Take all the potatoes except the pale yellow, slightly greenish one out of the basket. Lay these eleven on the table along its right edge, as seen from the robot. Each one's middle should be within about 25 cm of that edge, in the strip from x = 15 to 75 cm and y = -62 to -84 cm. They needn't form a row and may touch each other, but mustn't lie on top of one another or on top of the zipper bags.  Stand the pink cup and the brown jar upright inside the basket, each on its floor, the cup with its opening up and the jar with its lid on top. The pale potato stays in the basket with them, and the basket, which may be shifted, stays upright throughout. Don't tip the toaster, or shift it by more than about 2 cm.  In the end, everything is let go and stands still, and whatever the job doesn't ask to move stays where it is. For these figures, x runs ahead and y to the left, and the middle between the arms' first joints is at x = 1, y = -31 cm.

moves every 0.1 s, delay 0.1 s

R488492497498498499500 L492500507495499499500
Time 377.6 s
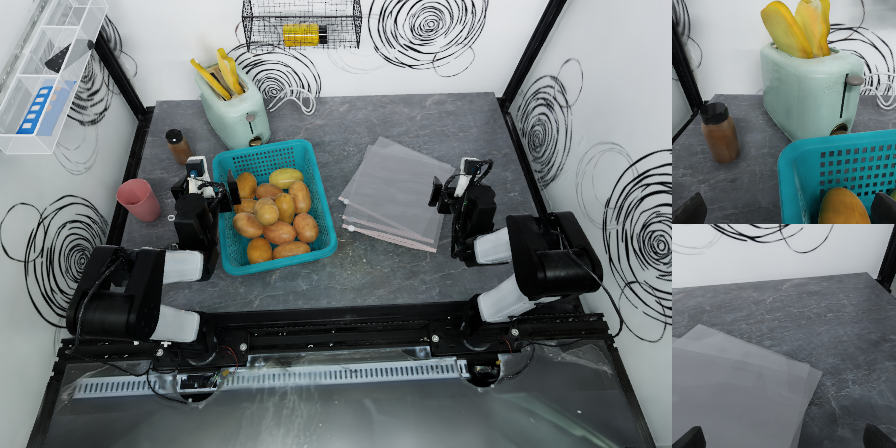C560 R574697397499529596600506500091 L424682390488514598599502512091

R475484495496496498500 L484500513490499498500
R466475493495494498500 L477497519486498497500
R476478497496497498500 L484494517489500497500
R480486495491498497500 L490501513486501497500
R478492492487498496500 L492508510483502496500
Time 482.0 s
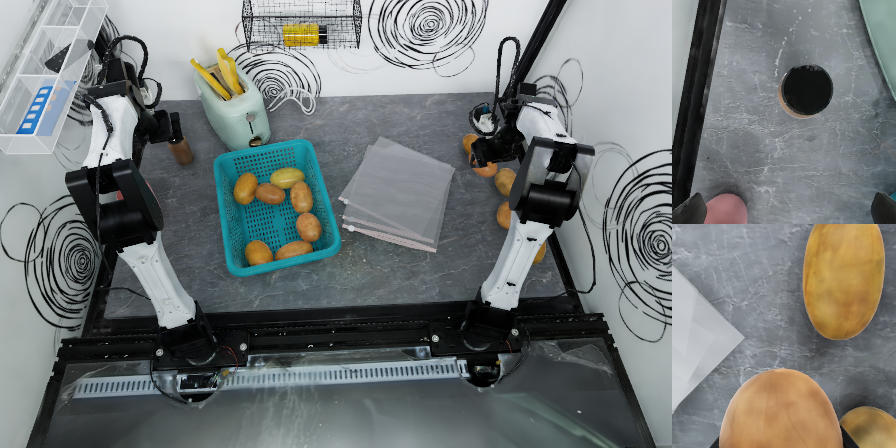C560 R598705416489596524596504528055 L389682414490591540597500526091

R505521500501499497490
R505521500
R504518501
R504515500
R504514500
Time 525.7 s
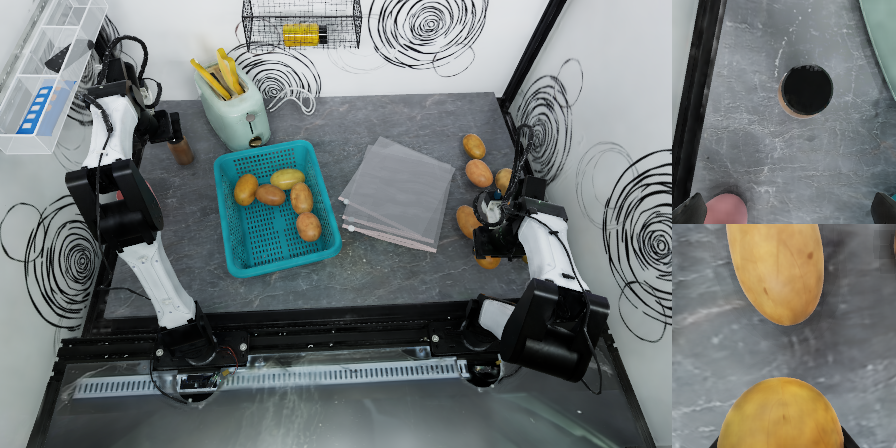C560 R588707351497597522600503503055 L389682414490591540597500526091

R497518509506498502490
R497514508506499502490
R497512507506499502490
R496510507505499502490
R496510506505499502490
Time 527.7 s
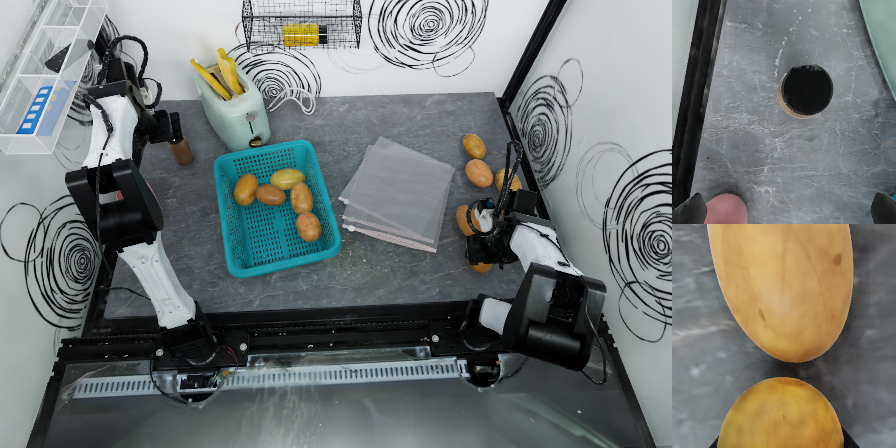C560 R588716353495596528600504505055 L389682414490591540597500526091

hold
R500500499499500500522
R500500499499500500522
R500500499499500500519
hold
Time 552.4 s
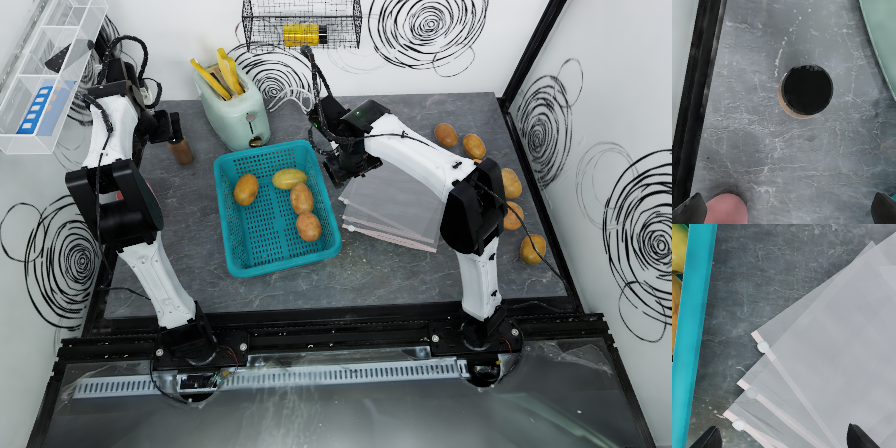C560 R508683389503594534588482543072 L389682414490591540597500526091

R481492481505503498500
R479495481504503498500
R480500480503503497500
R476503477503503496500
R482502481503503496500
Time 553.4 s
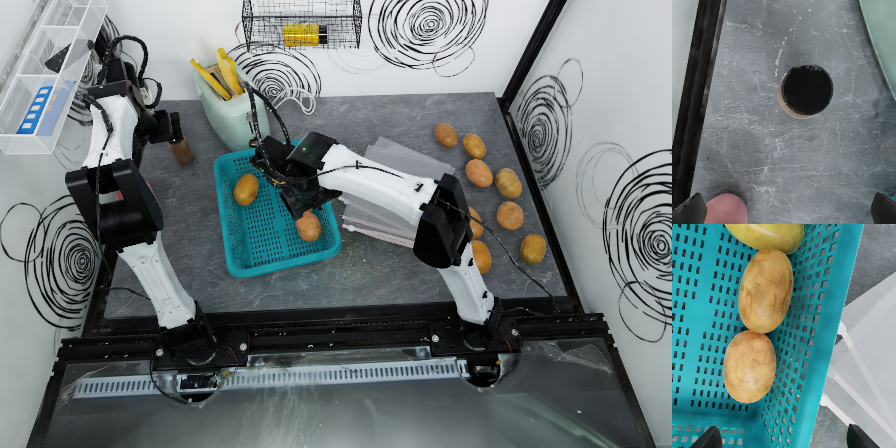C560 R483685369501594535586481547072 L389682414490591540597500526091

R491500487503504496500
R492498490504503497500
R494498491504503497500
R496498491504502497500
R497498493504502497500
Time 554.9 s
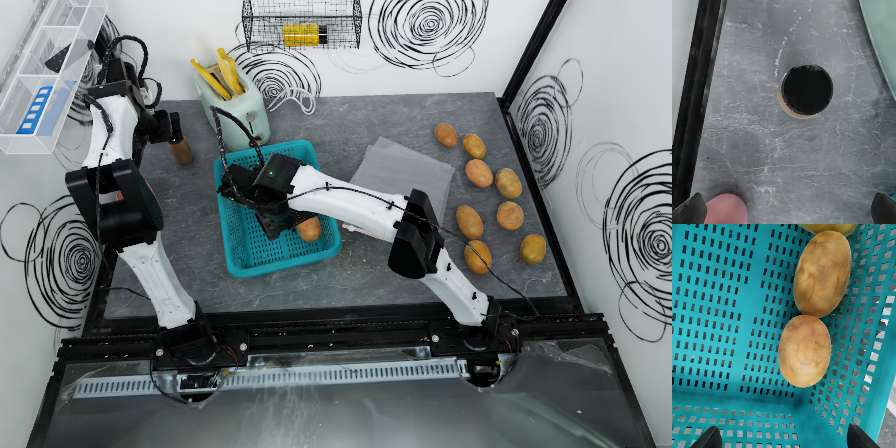C560 R475687361503594535587480545073 L389682414490591540597500526091

R504497501504501498500
R502498500503501498500
R502499500
hold
hold
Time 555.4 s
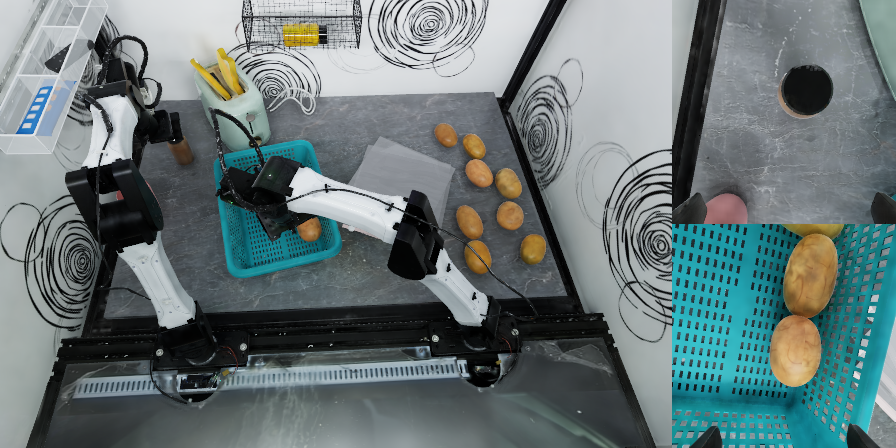C560 R476686362506592539587476543073 L389682414490591540597500526091

hold
hold
R502514505
R504528510499500499500
R505536513
R502534518500500501500
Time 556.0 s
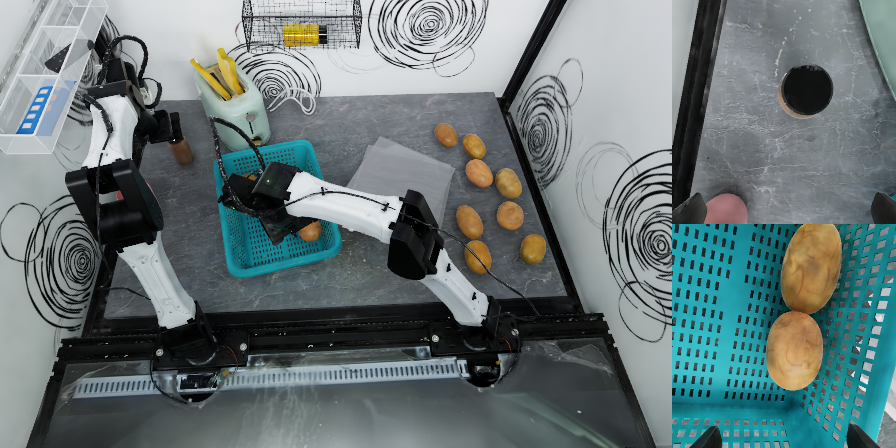C560 R479696363512592537586472543073 L389682414490591540597500526091

R498531521501500504500
R497530519502499504500
R496524514501498503500
R496521512501498503500
R495518512501498503500
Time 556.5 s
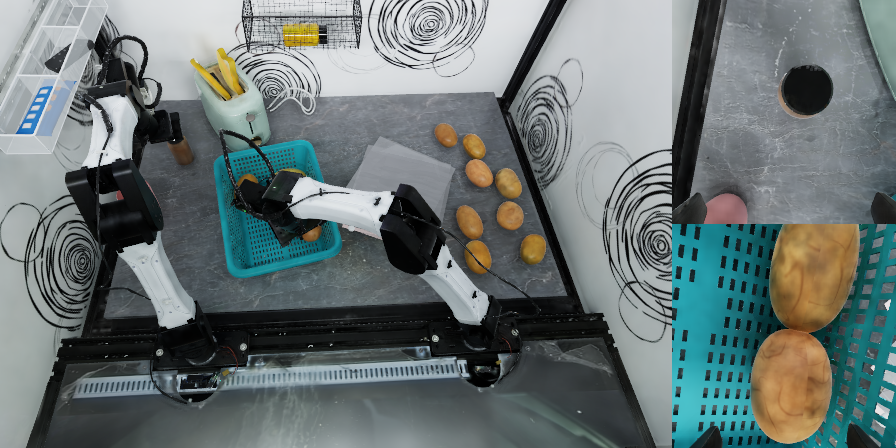C560 R479705368510592538587474542073 L389682414490591540597500526091

R498521511
R499521510
R500519509
R500518507
R500516506
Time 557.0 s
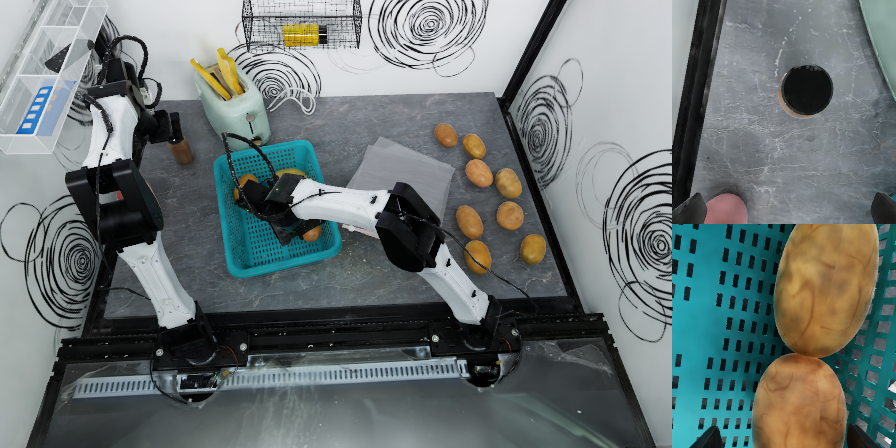C560 R479710370509592538587474542073 L389682414490591540597500526091

R500515506
R501516505
R501516505
R500515503
R499513502
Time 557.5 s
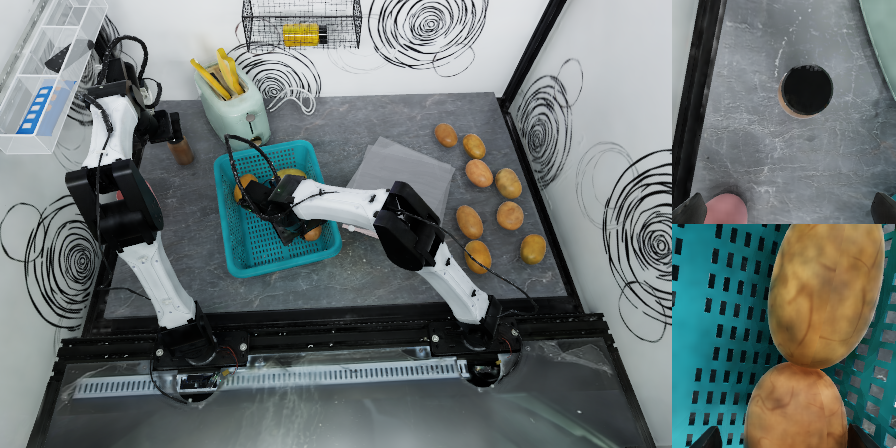C560 R480712372510592539587473542073 L389682414490591540597500526091

R499511501
R500509500
R500508500
R501507500
R500505500
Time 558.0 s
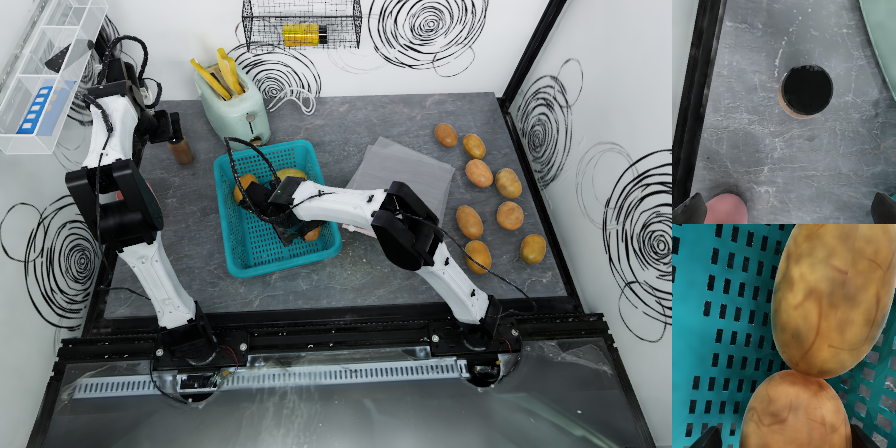C560 R479714372510592539586473542073 L389682414490591540597500526091

R500503499
R499501498
hold
hold
hold
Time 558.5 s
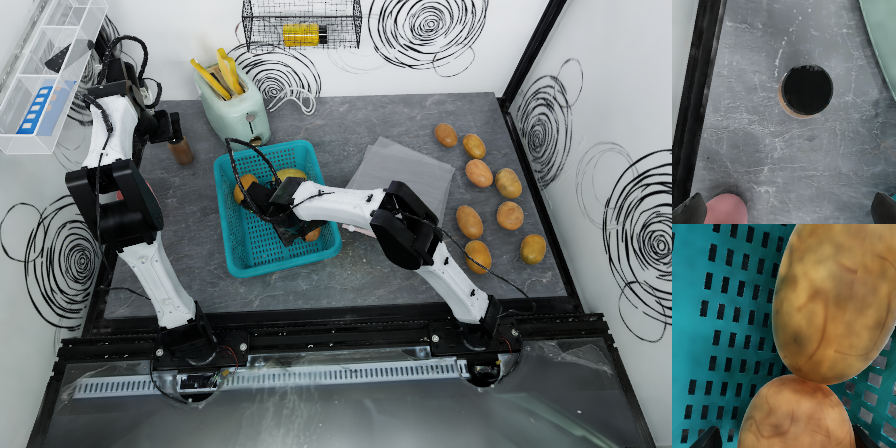C560 R480715372509592538586474543073 L389682414490591540597500526091

hold
hold
R500499500500500500460
R500499500500500500460
R500498500500500500462
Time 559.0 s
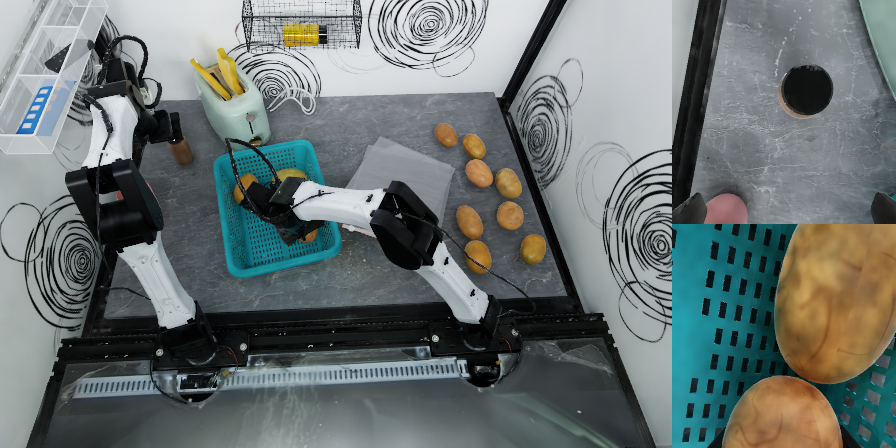C560 R479715372509592537586474543054 L389682414490591540597500526091

R500499500501500500464
R500498501501500500464
R500498501501500500464
R500498501
R500498501
R500498501
R500498501
R500498501
R500498501
R500498501
R500498501
R500498502
R499475496
R497451489501500501490
R496428485503501505490
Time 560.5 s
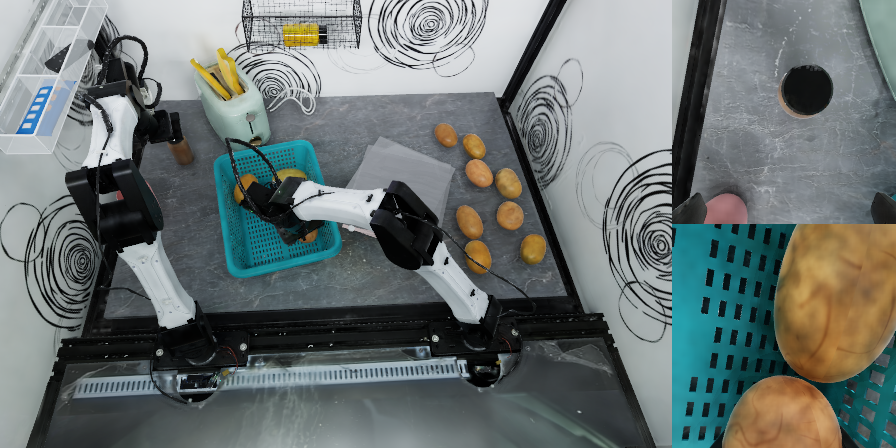C560 R480713372510592537586473543054 L389682414490591540597500526091

R495413481504502508490
R500430484503503507490
R508429485502504508490
R517432485501505507490
R526436485500506505490
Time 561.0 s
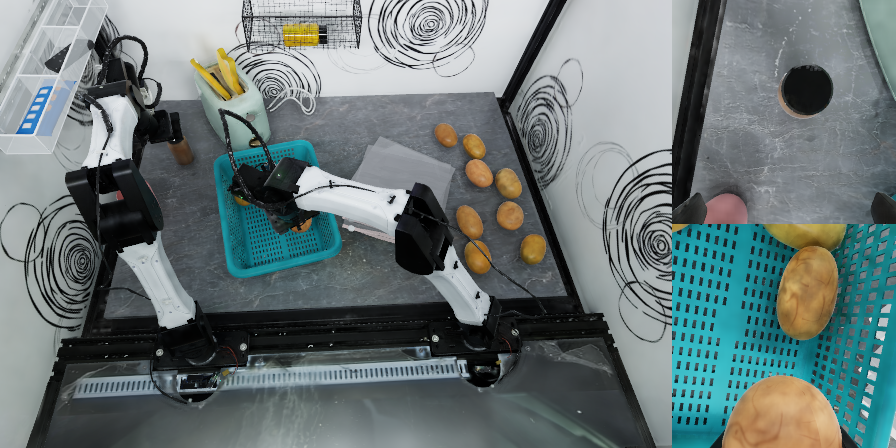C560 R478690367503592540589479541054 L389682414490591540597500526091

R529437487499505506490
R538450491498505506490
R544464494497505505490
R538479496497504503490
R537489498496503502490
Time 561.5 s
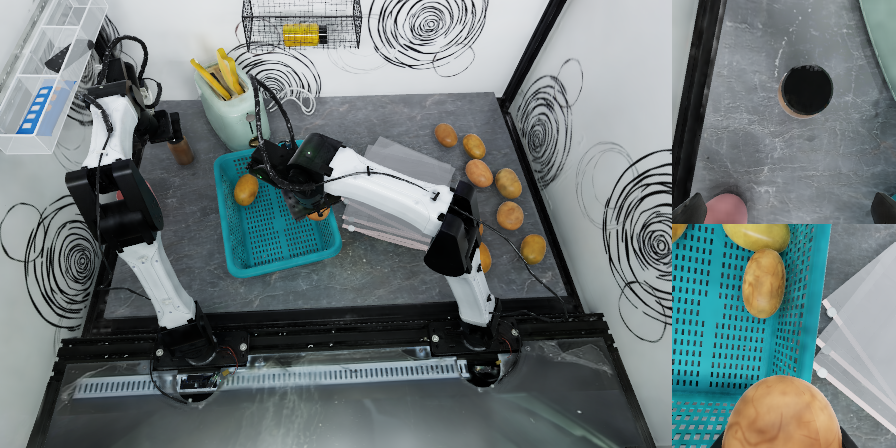C560 R492673366502592540592483535054 L389682414490591540597500526091

R535494499495502502490
R540496500494502503490
R531492502496502505490
R530491503496501505490
R530494503495501504490
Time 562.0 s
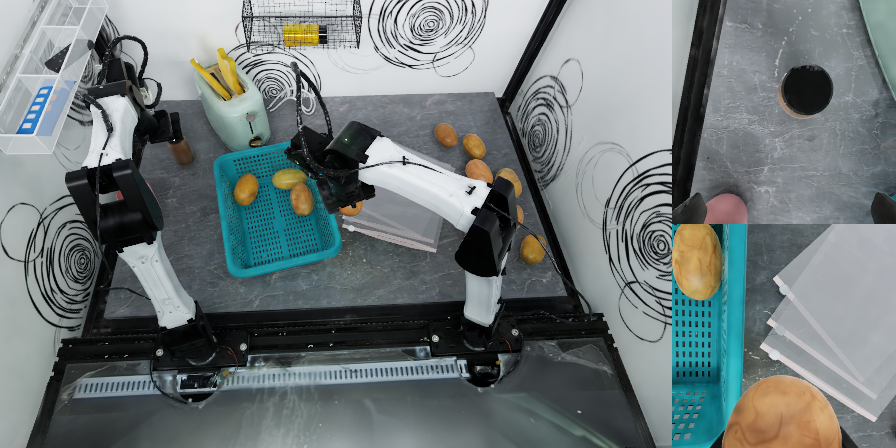C560 R508673368507593535594482530054 L389682414490591540597500526091

R536498503494501503490
R530498502495501503490
R530497502495500504490
R530498503495500505490
R535500503495501505490
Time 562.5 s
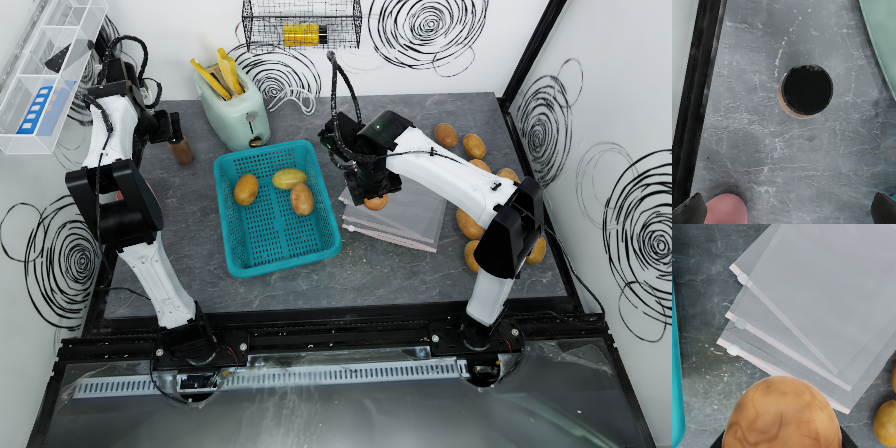C560 R522675372509596528595483527054 L389682414490591540597500526091

R528499503496501505490
R526499503497500506490
R527500505498499507490
R533503506497500507490
R527500505498500507490
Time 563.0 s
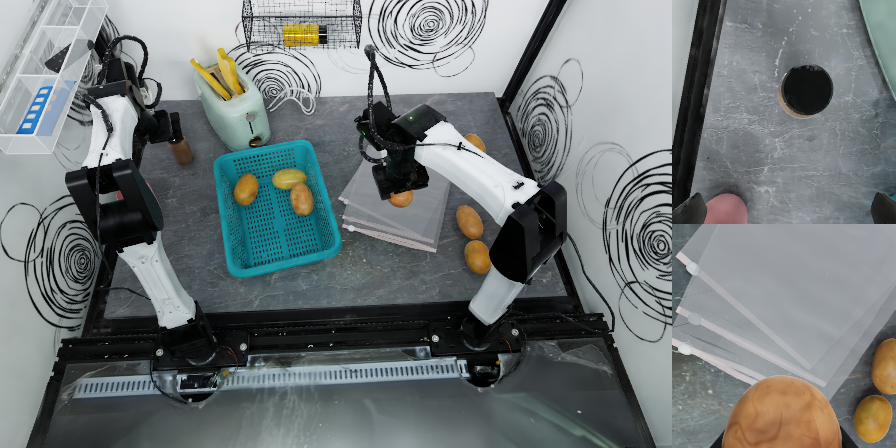C560 R538678375510597522596485522054 L389682414490591540597500526091

R524500506499499507490
R525501506499499507490
R530502507499500507490
R525500507500500507490
R524500507500499507490
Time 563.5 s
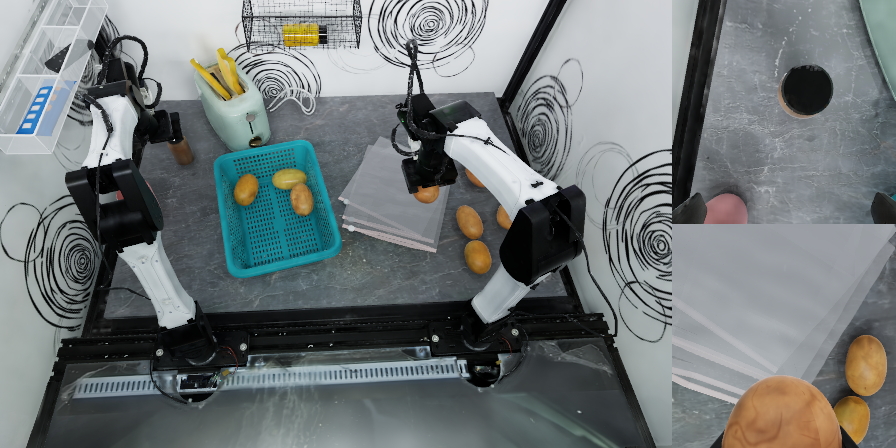C560 R554680380509598518598488516054 L389682414490591540597500526091

R526501507500499507490
R531503508499499507490
R525501507500499506490
R523503507500498506490
R524506508500498506490
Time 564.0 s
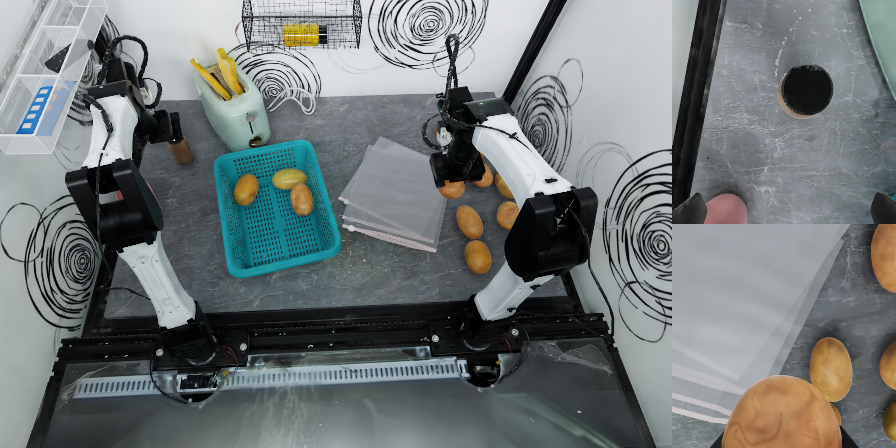C560 R568682384507599516599491512054 L389682414490591540597500526091

R529509509499499507490
R524509508499499506490
R523512509498498506490
R524514510498498506490
R529515511498499506490
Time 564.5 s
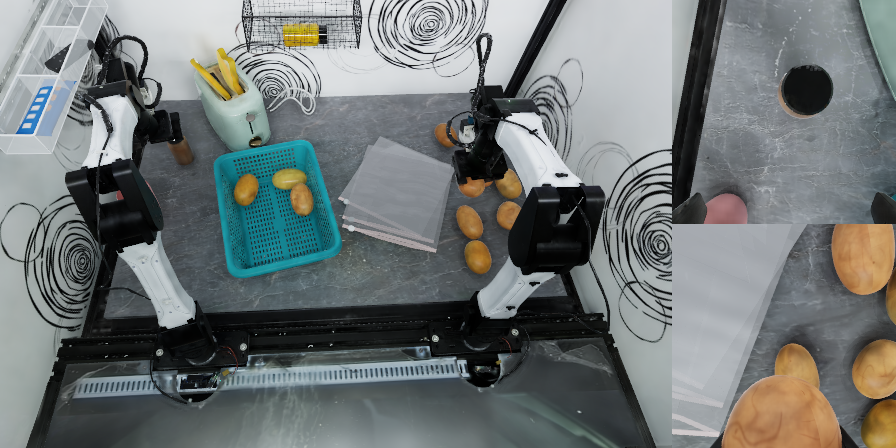C560 R583687386505599512599494508054 L389682414490591540597500526091

R524511511500499506490
R522512511501498506490
R522514513502498506490
R526518514502499506490
R521516512502499505490
